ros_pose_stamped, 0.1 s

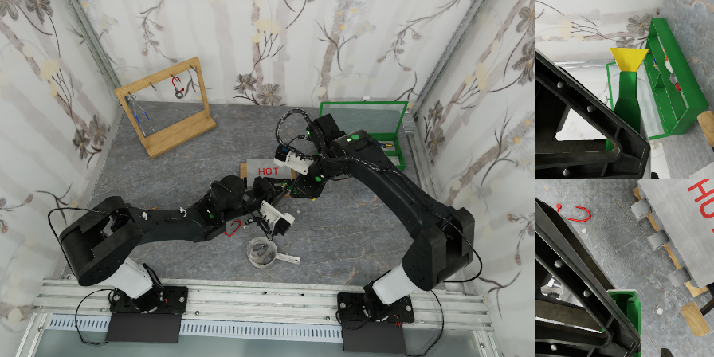R 263 -84 191, 7 44 -89, 91 -40 -13, 41. L 268 -54 191, 51 -84 -18, -9 15 -98, 25. Camera -149 -6 903, 53 0 -85, 3 -100 1
right_pose: {position: {x: 0.2628, y: -0.0835, z: 0.1910}, orientation: {x: -0.824, y: -0.518, z: -0.150, w: 0.174}}
right_gripper: {position: 0.0413}
left_pose: {position: {x: 0.2681, y: -0.0541, z: 0.1915}, orientation: {x: -0.204, y: 0.739, z: -0.619, w: 0.172}}
left_gripper: {position: 0.0251}

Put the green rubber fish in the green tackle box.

right_pose: {position: {x: 0.2628, y: -0.0836, z: 0.1909}, orientation: {x: -0.824, y: -0.518, z: -0.150, w: 0.175}}
right_gripper: {position: 0.0369}
left_pose: {position: {x: 0.2681, y: -0.0541, z: 0.1917}, orientation: {x: -0.203, y: 0.739, z: -0.619, w: 0.173}}
left_gripper: {position: 0.0000}
